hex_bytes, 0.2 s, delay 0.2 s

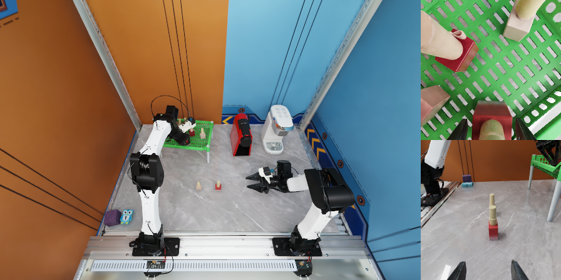R 187 796 388, -100 8 1, 1 3 100, 43. L -143 740 612, 31 91 28, 68 -1 -73, 45. Camera 892, 0 77 64, 100 1 0

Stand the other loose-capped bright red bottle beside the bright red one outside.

8008008008008008008F38057FE7FC7F77F17FA94B
